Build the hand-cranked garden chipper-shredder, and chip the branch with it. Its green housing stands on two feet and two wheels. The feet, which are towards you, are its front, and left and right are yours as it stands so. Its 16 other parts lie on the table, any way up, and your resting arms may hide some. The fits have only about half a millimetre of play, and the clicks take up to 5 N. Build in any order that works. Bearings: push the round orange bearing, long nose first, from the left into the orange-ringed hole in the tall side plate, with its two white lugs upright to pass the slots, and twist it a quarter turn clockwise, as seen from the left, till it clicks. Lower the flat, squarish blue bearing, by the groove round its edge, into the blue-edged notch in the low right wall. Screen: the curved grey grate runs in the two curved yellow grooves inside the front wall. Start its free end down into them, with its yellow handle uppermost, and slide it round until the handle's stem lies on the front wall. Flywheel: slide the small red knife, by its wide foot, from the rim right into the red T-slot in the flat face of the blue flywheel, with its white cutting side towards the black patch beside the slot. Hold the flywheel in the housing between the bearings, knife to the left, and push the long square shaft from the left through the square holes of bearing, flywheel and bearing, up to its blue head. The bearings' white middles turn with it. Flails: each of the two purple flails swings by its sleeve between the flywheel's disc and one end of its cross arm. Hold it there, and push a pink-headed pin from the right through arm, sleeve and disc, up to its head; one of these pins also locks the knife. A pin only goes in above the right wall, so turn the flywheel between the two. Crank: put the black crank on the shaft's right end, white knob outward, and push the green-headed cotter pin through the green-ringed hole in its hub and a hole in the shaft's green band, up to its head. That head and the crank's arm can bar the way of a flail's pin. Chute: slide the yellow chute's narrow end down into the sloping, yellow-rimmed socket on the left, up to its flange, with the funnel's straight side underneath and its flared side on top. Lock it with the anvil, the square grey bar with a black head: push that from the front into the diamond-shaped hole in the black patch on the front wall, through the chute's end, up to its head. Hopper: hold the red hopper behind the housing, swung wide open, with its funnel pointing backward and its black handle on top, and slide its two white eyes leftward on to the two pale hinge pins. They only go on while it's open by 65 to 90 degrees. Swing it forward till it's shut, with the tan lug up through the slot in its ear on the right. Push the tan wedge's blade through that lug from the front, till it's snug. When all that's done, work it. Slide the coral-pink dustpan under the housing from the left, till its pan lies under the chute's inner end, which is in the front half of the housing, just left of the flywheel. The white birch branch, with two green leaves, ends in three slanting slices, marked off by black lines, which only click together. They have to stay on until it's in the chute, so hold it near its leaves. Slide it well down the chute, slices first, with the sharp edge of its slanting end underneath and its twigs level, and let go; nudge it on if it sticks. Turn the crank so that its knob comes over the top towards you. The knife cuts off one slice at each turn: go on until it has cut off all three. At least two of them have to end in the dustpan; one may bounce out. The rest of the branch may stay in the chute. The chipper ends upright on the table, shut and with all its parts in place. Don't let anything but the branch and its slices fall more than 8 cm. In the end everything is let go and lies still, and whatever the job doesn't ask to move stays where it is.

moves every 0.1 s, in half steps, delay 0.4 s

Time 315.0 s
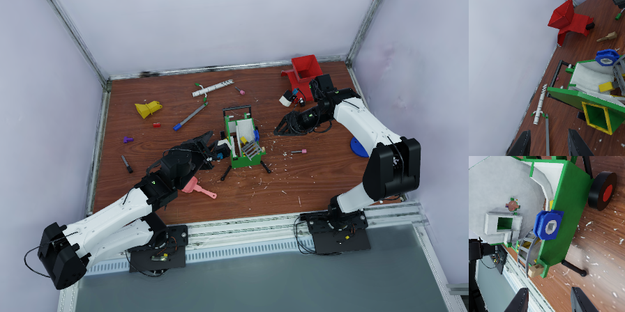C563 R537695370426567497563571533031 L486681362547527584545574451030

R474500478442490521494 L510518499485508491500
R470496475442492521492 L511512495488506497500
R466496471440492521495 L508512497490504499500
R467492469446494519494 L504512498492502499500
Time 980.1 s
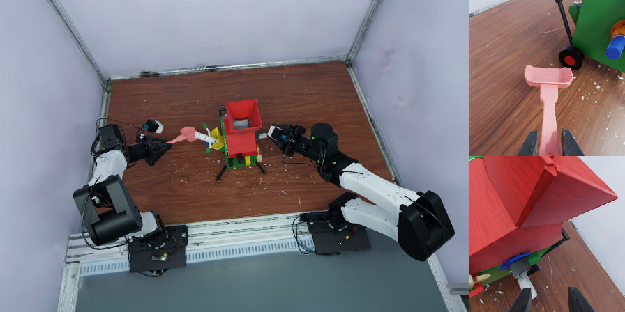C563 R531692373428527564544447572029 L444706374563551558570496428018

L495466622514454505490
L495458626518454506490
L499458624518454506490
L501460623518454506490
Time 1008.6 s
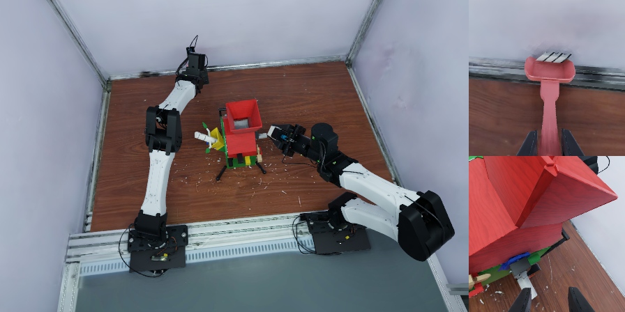C563 R531692373428527564544447572029 L458720465483560578598502519018

L496506500505504494490
L496506500509506495490
L500502502511508495490
L504502500512510497490
L506498503514510497490
L508496503516510499490
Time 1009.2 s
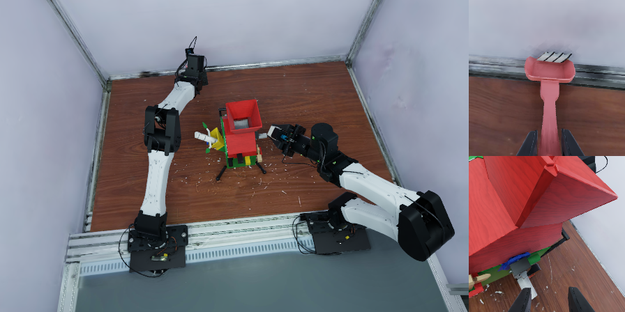C563 R531692373428527564544447572029 L456720464483560578598502520018

L506494505516512499490
L506494505518512500490
L506494505518512500490
L505490507516510497490
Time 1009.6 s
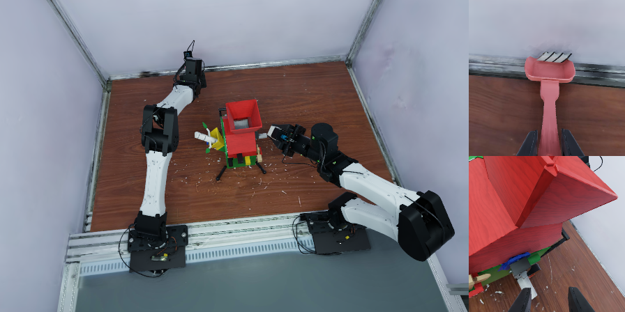C563 R531692373428527564544447572029 L455722463485557581598501518018

L509488507512508497490
L509486507510508497490
L509486507508508499490
L508492503506506499490
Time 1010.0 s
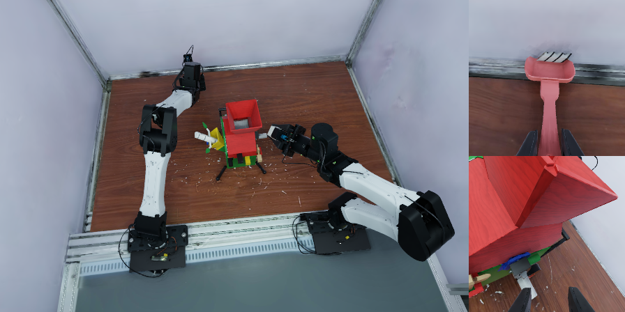C563 R531692373428527564544447572029 L455723463486552584599501516018

L506496501502506498490
L504502500
hold
hold
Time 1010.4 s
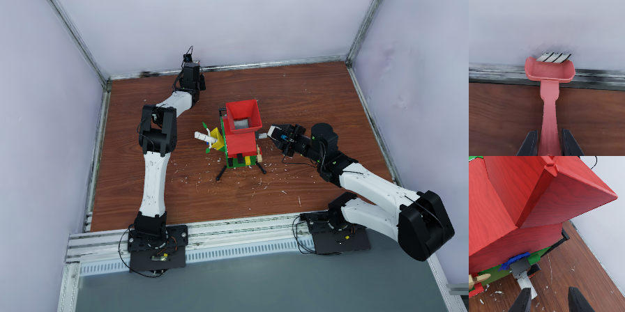C563 R531692373428527564544447572029 L455722464488549586599500514018

L502504498
L502504498
hold
hold
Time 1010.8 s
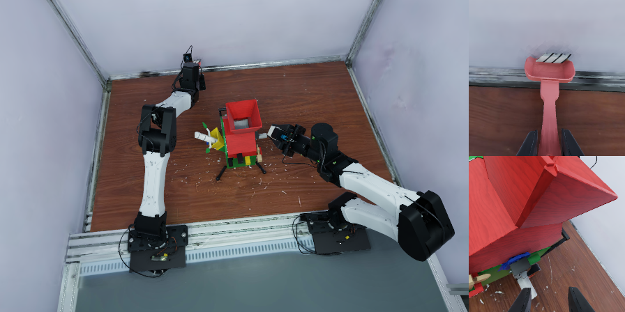C563 R531692373428527564544447572029 L456721464490548587599499512018

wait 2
L500504498504500500490
L500506496510500501490
L498506496514500501490
L500500500518500502490
L504488504522500502490
L508482505524500502490
L505480507524500502490
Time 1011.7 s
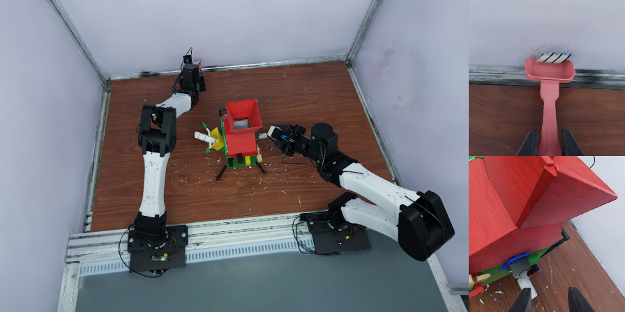C563 R531692373428527564544447572029 L455724463490547588599499512018

L501482506524498502490
L501484506524498502490
L502488504524498502490
L502496502522498504490
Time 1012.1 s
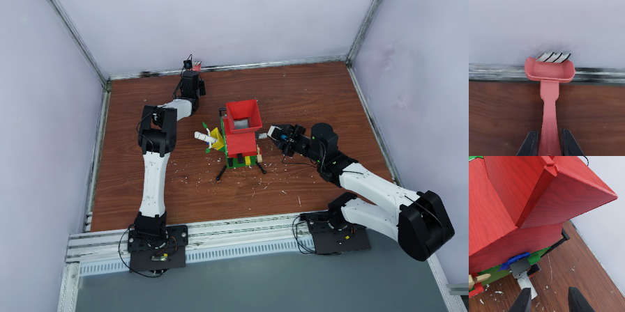C563 R531692373428527564544447572029 L455725462491541591599498511018

L502502502522498504490
L502510502520498504490
L504516502520498504490
L504520502520498504490
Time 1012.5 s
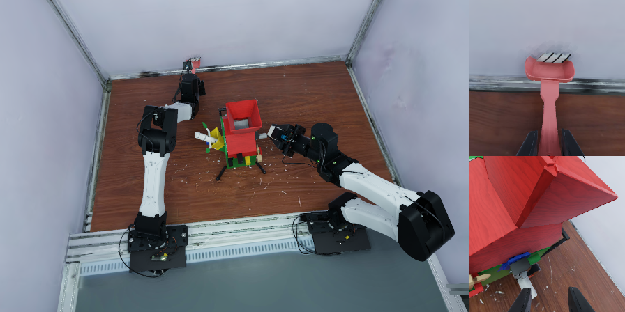C563 R531692373428527564544447572029 L455722463491530595599497510018

L504526504520498504490
L502524504520498502490
L502522504520498502490
L502518504522498502490
